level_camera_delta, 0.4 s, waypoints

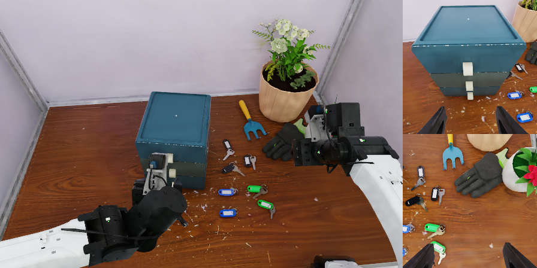R 287 591 443, -6 80 60, 100 0 9, 72. L -89 575 341, 10 43 90, 99 1 -11, 59. Camera 776, 0 76 65, 100 0 0

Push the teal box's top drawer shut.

done
